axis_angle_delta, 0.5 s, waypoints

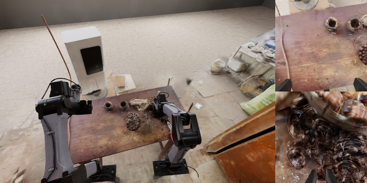R 353 -205 40, 30 3 -95, 18 -98 3, 16. L 271 261 328, 49 0 -87, 1 -100 0, 92. Camera -84 -15 873, 64 -4 -77, -8 -100 -1

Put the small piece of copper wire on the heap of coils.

right position: 1.4 0.1 -0.4; rotation: 0.78 -0.56 0.29 2.2; gripper: 1.2
